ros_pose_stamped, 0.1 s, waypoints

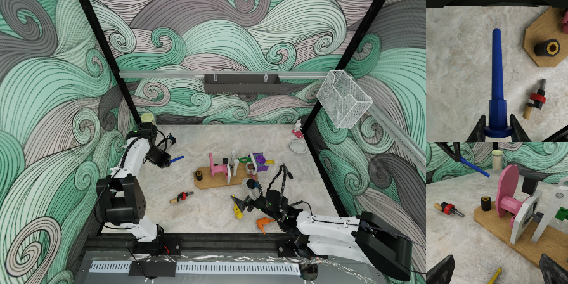R 212 -48 124, 63 72 -29, 75 -66 1, 95. L 326 299 157, 18 -20 -96, -54 -84 7, 29. Camera -132 66 861, 65 1 -76, 1 -100 0
right_pose: {position: {x: 0.2118, y: -0.0483, z: 0.1236}, orientation: {x: -0.730, y: -0.333, z: -0.544, w: 0.244}}
right_gripper: {position: 0.0947}
left_pose: {position: {x: 0.3259, y: 0.2993, z: 0.1574}, orientation: {x: 0.953, y: -0.273, z: 0.114, w: 0.071}}
left_gripper: {position: 0.0290}

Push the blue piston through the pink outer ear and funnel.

right_pose: {position: {x: 0.2117, y: -0.0481, z: 0.1233}, orientation: {x: -0.728, y: -0.332, z: -0.546, w: 0.249}}
right_gripper: {position: 0.0956}
left_pose: {position: {x: 0.3332, y: 0.2793, z: 0.1619}, orientation: {x: 0.905, y: -0.379, z: 0.145, w: 0.132}}
left_gripper: {position: 0.0000}
